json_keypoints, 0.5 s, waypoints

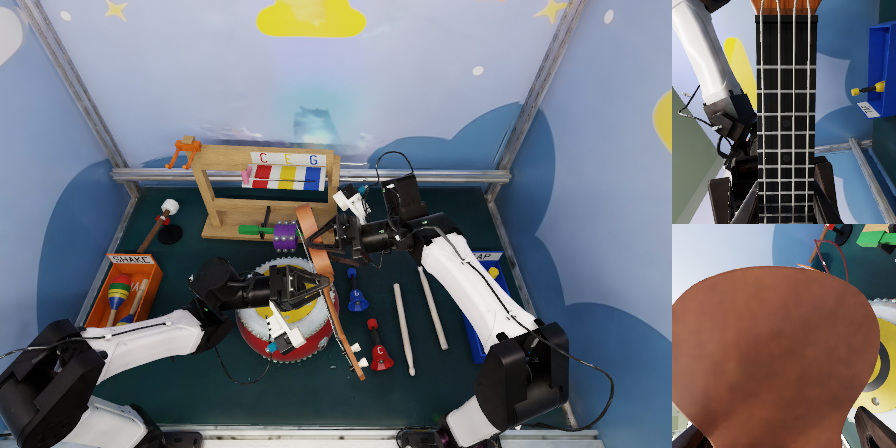R 298 -39 301, 1 94 -34, 33 -32 -88, 95. L 228 -44 285, 6 -99 12, 26 -10 -96, 32. Camera -130 -60 893, 64 -1 -77, 0 -100 1
{"right": {"points": [296.8, -151.9, 342.1, 278.6, -20.4, 352.1, 317.2, -57.7, 250.3]}, "left": {"points": [220.7, 75.0, 270.7, 234.6, -46.5, 259.7, 220.8, -41.5, 309.5]}}

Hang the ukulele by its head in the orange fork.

{"right": {"points": [289.2, -224.6, 365.6, 269.7, -93.3, 376.2, 305.9, -130.3, 273.1]}, "left": {"points": [227.1, 88.6, 267.5, 246.1, -30.2, 274.1, 242.3, -28.0, 293.6]}}
